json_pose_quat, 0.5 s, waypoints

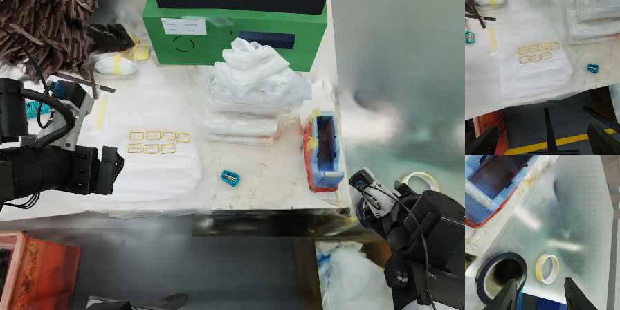R 346 -291 154, 77 -15 -62, 47 -54 70, 50. L 272 266 309, 47 -2 -88, -2 -100 1, 91. Camera 133 12 743, 39 6 -92, 15 -99 0
{"right": {"position": [0.346, -0.291, 0.154], "rotation": [0.264, 0.807, 0.401, 0.344], "gripper": 0.050}, "left": {"position": [0.272, 0.266, 0.309], "rotation": [0.007, 0.970, -0.010, 0.245], "gripper": 0.091}}

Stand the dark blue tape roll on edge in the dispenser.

{"right": {"position": [0.295, -0.315, 0.096], "rotation": [0.299, 0.727, 0.507, 0.353]}, "left": {"position": [0.271, 0.266, 0.309], "rotation": [0.007, 0.970, -0.010, 0.244], "gripper": 0.092}}
